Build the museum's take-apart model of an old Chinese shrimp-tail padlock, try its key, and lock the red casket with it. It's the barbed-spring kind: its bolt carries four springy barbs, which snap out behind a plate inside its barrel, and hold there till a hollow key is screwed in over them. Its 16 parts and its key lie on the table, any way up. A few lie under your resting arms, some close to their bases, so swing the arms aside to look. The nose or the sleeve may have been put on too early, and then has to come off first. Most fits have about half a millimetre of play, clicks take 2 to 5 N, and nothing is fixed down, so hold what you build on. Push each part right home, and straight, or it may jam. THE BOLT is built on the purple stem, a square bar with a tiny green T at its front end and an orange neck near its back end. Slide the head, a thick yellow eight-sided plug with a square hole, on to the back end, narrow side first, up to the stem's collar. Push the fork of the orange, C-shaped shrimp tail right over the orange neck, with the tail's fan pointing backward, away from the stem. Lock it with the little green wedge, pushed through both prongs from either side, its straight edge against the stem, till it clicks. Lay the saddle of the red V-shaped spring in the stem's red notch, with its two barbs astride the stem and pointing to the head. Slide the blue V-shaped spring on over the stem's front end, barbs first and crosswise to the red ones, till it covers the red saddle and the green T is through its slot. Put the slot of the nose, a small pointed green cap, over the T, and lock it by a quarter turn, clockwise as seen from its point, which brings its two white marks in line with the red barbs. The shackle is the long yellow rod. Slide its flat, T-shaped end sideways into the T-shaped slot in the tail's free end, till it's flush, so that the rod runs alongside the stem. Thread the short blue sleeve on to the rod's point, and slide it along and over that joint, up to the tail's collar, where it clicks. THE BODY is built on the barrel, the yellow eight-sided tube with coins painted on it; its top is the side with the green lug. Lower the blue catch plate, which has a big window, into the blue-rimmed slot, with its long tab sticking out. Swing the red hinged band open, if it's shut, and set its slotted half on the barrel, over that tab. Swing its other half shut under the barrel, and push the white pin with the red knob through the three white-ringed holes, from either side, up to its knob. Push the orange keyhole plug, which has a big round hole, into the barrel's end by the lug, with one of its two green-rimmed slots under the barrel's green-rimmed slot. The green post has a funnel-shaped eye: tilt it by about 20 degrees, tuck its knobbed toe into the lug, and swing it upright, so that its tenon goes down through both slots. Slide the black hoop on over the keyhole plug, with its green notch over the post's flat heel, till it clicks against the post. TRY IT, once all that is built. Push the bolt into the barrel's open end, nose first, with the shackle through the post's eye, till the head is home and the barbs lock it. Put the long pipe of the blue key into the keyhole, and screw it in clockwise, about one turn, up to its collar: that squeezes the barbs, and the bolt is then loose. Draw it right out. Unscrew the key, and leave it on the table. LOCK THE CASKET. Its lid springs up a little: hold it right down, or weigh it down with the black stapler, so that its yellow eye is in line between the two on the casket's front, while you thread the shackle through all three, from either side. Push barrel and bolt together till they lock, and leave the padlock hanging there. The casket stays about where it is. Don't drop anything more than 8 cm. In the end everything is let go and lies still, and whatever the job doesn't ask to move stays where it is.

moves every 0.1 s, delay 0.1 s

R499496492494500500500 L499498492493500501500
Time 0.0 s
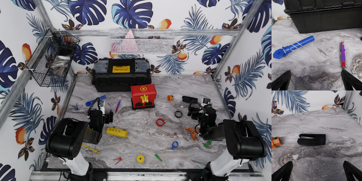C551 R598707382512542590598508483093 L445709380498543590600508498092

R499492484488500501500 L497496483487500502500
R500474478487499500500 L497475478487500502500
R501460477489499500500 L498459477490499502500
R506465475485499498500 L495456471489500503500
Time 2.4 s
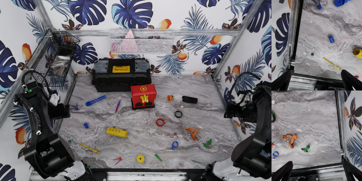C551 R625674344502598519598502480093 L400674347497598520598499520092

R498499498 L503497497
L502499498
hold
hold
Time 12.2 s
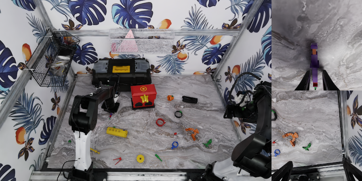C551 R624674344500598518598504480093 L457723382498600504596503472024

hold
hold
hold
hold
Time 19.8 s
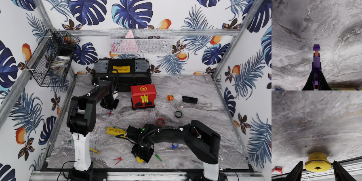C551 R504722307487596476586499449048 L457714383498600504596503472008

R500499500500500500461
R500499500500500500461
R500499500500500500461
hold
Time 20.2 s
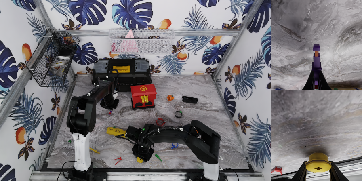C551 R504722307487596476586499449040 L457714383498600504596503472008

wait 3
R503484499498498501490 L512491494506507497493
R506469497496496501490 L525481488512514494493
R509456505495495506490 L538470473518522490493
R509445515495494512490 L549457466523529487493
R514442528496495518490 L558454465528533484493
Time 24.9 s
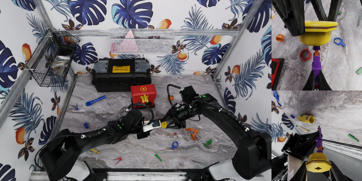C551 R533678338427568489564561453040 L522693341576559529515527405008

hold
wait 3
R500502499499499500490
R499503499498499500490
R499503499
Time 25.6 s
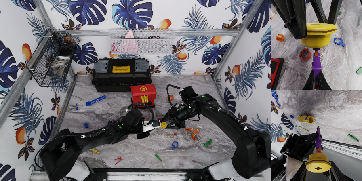C551 R533679338427568488564560453040 L522693341576559529515527405008

R498503499
R498502499
R497502499
R497501499
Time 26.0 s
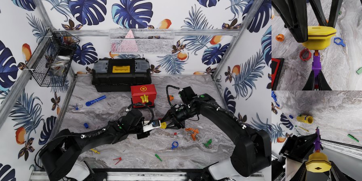C551 R533680338427568487564560452040 L522693341576559529515527405008

R497501498
R498501499
R499501499
R499500499
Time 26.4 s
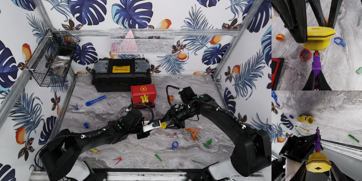C551 R533680338427567487564560452040 L522693341575559529515527405008

R499500498
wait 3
R498501499
R498501499499499500490
R498501499
hold
hold
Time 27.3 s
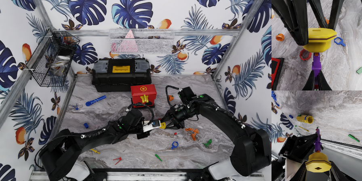C551 R532681338427567486564560452040 L522693341575559529515527405008

hold
R499501500
R498502500
R498503500
R497503500
R497503501
R497504501
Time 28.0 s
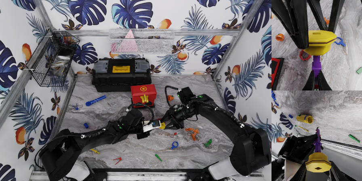C551 R531681338427567486564560452040 L522693341575559529515527405008

R495506501
R494507501
R493508501
R493508501
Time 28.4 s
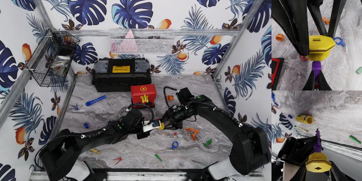C551 R530683338427567486564560452040 L522693341575559529515527405008

R495506501
R495506501
R495506501
R496505501
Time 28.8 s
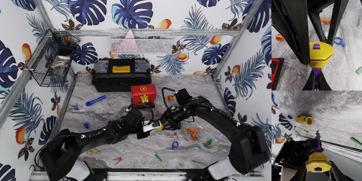C551 R528685339427567486564560452040 L522693341576559529515527405008

R496505501
R497504501
R497504501
R497504501
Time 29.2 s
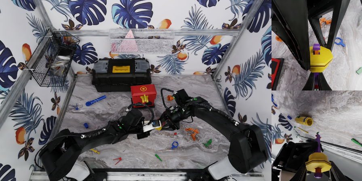C551 R527686339427567486564560452040 L522693341576559529515527405008

R498504500
R498503500
R498503500
R499502500
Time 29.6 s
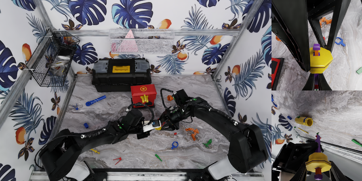C551 R527686339427567486564559451040 L522693341575559529515527405008

R499502500
R499502500
R499502500
hold
hold
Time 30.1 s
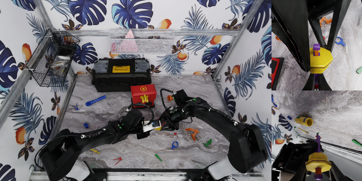C551 R527687339427567486564560451040 L521693341575559529515527405008

hold
hold
L501498500
L501498500
L501498500
L501498500
L501498500
L501498500
hold
hold
hold
L501498500
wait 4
R500500500500500500514
R500500500500500500513
R500500500500500500511
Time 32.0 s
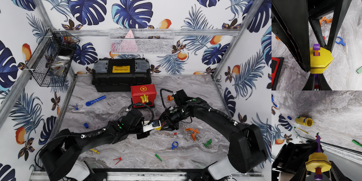C551 R527687339427567486564560452046 L522692342576558529515527405008

R502499502 L497506499498499503493
R503498503 L494510498497499504493
R502498503 L494510498497499504493
R502498502 L494510498497499504493
R501499501 L495509497497499504493
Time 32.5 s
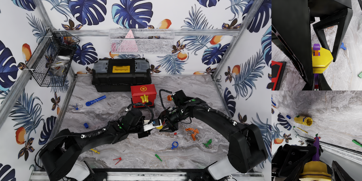C551 R526687338427567485565560453052 L523691342578555529515528405008

R501499501 L496508498498499504493
R501499501 L497506499499499503493
R501498501 L498503501
R501499501 L499501501
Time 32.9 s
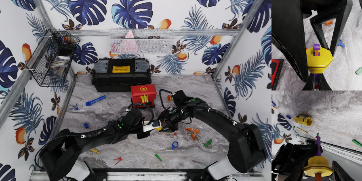C551 R526687338427567485565560452052 L522693341576558528515526405008

hold
hold
hold
hold
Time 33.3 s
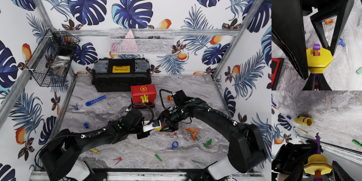C551 R526687338427567486565560452052 L522693341575559529515527405008

hold
hold
R506492503502499501500 L503495496487496492493
R513485505504498501500 L506492493475492485493
R516479507507497503500 L507489490464489481493
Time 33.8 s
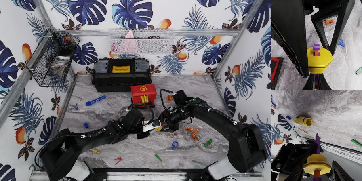C551 R527687339427567486564559451052 L522693341576559528518522404008

R515475506510495504500 L507486489460488478493
R509476505516494507500 L504486490456488479493
R503474505522495509500 L503485490455488479493
R499475504526495511500 L501487488453489481493
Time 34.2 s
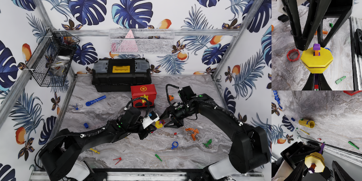C551 R533681343426567492563564457052 L524690339583553518531483406008

R497478504527495511500 L500487486452491482493
R496483503526495511500 L497488485451492484493
R495485502526495510500 L496488485451493485493
R494486501524496510500 L495488485452495487493
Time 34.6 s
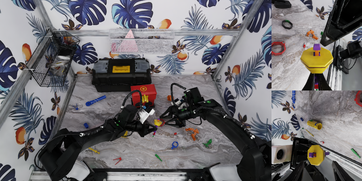C551 R533676343421562505559577475052 L524686337589544507535440428008

R492485501524497509500 L494487485453496488493
R490486503522497508500 L493488486457497490493
R490487504520498508500 L492489487461498492493
R486494502515498506500 L492491489468499493493
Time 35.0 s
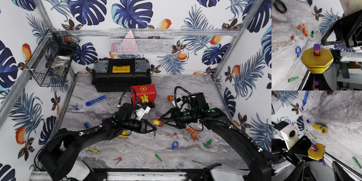C551 R533674342418555516554584490052 L523682334593536496532413463008

R483501499510497504500 L492493491475500494493
R479506496506496502500 L493496493484501496493
R479509496504496502500 L495497494490501497493
R485507498503498501500 L496498495495502498493
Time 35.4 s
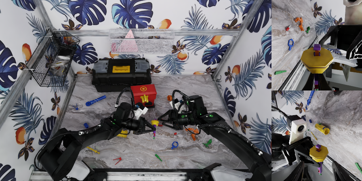C551 R529675341416551517551586498052 L522681333595531491530406485008

R490505501503499501500 L496499496497502498493
R494501503503500501500 L496499496498502498493
R495500502503500501500 L496500497
R495501501503499501500 L496500497
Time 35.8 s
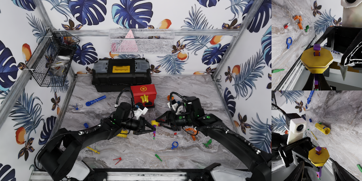C551 R527676340416551517551586498052 L521680332595530489529405488008

R495501500503499501500 L497500497
R496501500 L499499498
R498500501
hold
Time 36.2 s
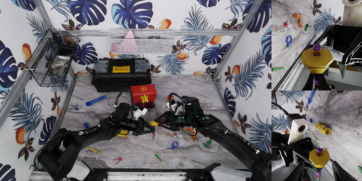C551 R526677340415550517551586500052 L521681332595529488528405489008

hold
hold
hold
hold
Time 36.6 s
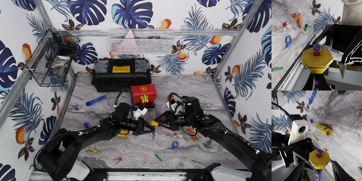C551 R526676341415549518550586501052 L521680331595529488527405488008

R497505499498499500500
R495508499497499501500
R492509500497499501500
R491506500
R490501501
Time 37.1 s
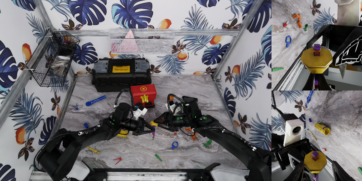C551 R524679341415550515551586499052 L521680331595529488527405488008

R491500502
R491501503
R492503503
R494503503
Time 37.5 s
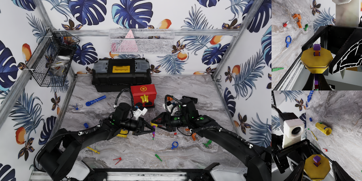C551 R521680341414550515550587499052 L521680331595529488527405488008

R496501503
R498499502
R499499501
hold
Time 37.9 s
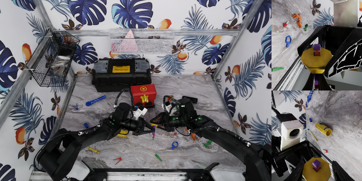C551 R520681341414550515550587499052 L521680331595529488527405488008

hold
R500499500500500501460
R500499500500500500460
R500500500500500500460
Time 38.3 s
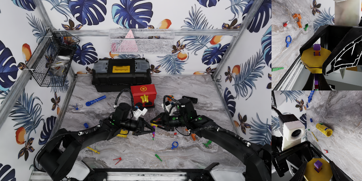C551 R520681341414549515549587499041 L521680331595529488527405488008

R500500500500500500461
R500500500500500500461
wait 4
L500500500500500500514
L500500500500500500513
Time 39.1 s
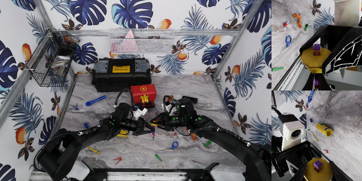C551 R520681341414549516549587499040 L521680331595529488527405488009

L500500500500500500510
hold
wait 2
R504496518502515500490 L482493511505495500500
R509492536505529501490 L464487523510491500500
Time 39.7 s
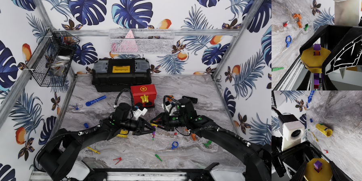C551 R520681342415549516550587498040 L520680332595529488527405488020

R512484542507537504490 L463481529519480498500
R514474543509538507490 L474481527524474496500
R514468538509535511490 L487483518524472494500
R515467533509532512490 L491476520523471490500
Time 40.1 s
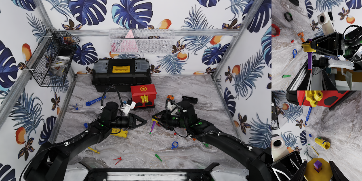C551 R523681350423549542548587486040 L510674340596525514528407476020

R513472524507526512490 L509484518515480492500
R511475516507520510490 L525495515508489495500
R508479511506513508490 L524501511502495497500
R505483508505508506490 L514501510500496498500
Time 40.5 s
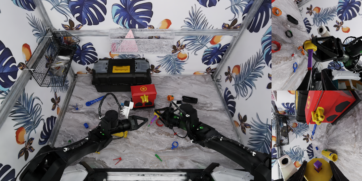C551 R526677355432541560537591480040 L513673341593518531528410467020

R503485507504505504490 L505490510502496497500
R502487505504503503490 L504489508503497497500
R501488504504502503490 L504491506502499498500
R501487504504502503490 L504492505
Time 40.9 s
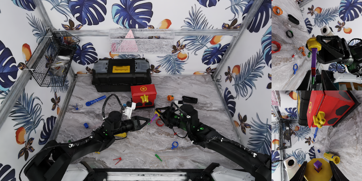C551 R527676356434540563535591479040 L514674343593517533528410468020

R501489503504502502490 L503495504
R501491502503501502490 L502499502
R500495501 L501502500
hold
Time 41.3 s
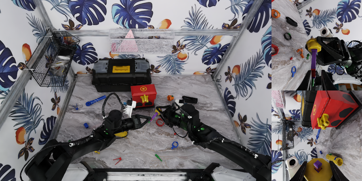C551 R527673357434536566532593482040 L515672344593515534527410466020

hold
hold
L503504502500501497500
L507506504500502495500
L510505505500502495500
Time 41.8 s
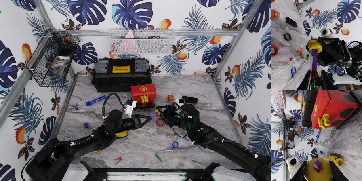C551 R527673357434535566532593482040 L516672345593514534526409467020

L510500502501502496500
L509496500502502497500
L509496500
L510497500
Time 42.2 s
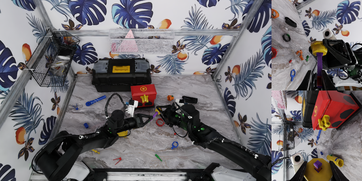C551 R528672357434535567532593482040 L519674347594512533523409467020

L510497501
L508498501
L504499501
hold
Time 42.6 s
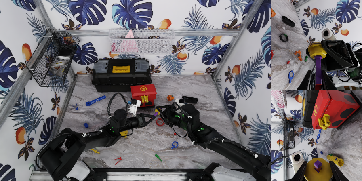C551 R527672357434535566532593482040 L521674347594511532522409466020

hold
hold
hold
hold
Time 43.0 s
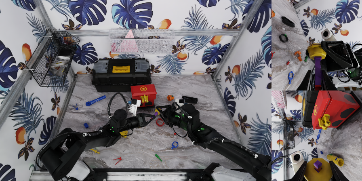C551 R527672357434535566532593482040 L521673347594511532522409466020

hold
hold
hold
L500501499500500500480
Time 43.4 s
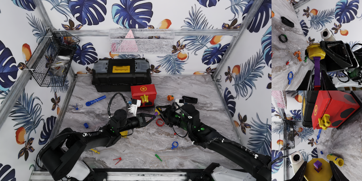C551 R527672357434535566532593482040 L522673347594510532522409466020

L500501499500500500480
L500501499500500500492
L500501499500500500492
L500501499500500500492
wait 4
R500501500500500500514
R500500500500500500513
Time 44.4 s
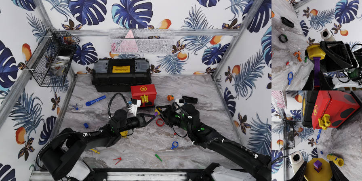C551 R527672357434535566532593482040 L522673347594510533522409466009

R500500500500500500512
hold
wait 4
R515508483494500496500
R531515466488500492500
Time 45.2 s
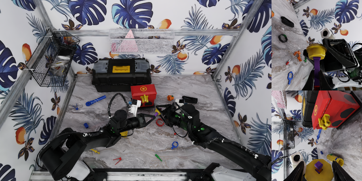C551 R527673357434536566532593482052 L522673347594510532522409465009

R543511473480505488500
R548510488474510484500
R548514506467515480500
R548519511464517479500
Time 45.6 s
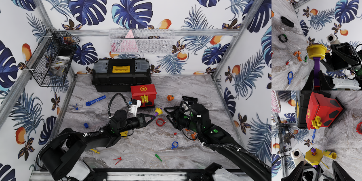C551 R538669352441549565537587468052 L522673347594510532522409465009

R553534504460517479500
R559544496458518479500
R562548488458519480500
R561549483458518481500
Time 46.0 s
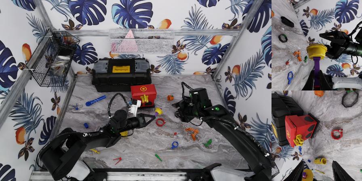C551 R553676358463578550540562433052 L522673347594510532522409465009

R558552482460517483500
R555553484463517485500
R547557483468515488500
R540559484473513491500
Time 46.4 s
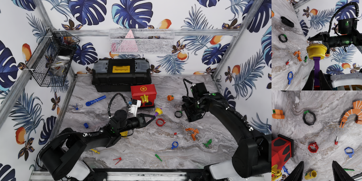C551 R569692357482596521532526409052 L522673347594510532522409465009

R529557479478509493500
R520558473480506495500
R512539477486504496500
R508520486492503497500
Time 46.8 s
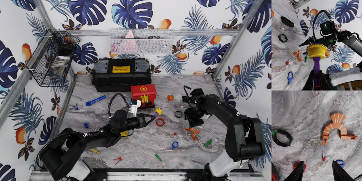C551 R576709353488599501526504403052 L522673347594510532522409465009

R508506494497503497500
R508504493497502497500
R508504491496502497500
R506504490495502497500
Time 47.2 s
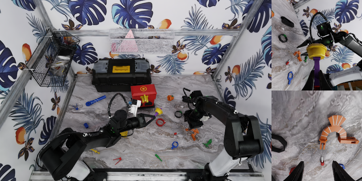C551 R576712352488599500525503403052 L522673347594510532522409465009

R504502492496501498500
R502502493496501499500
R501502494
R501502496
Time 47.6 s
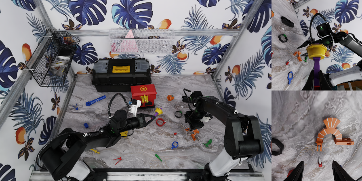C551 R578712351490599498523500403052 L522673347594510532522409465008

R500501498
hold
hold
hold
